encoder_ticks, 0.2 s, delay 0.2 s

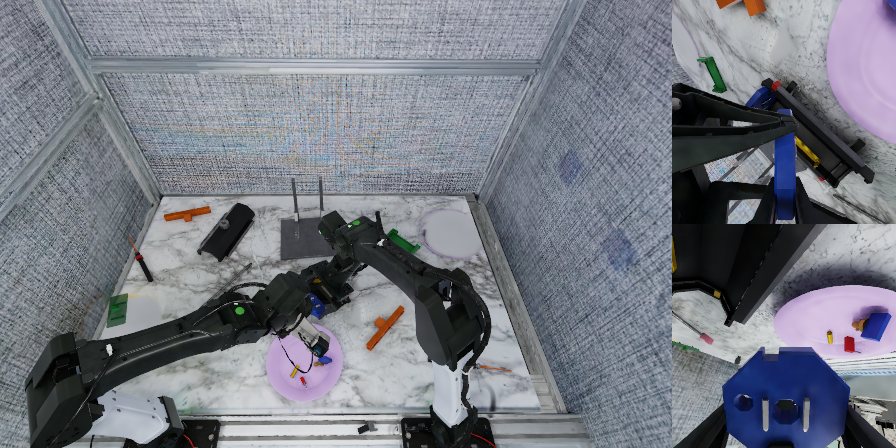R joints 35 111 94 -68 -37 80, 259 -5 140, -28 53 -80, -73 -66 -19, 76. L joints -56 82 60 -29 -14 90, 242 12 156, 54 -37 -76, -43 65 -63, 12. Camera -126 -51 887, 65 -1 -76, -1 -100 1
2443,3309,3116,1272,1626,2962,76,1406,2980,2725,1713,1891,3073,12

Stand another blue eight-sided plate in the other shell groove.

2430,3313,3138,1243,1625,2946,95,1406,2980,2726,1713,1891,3073,0
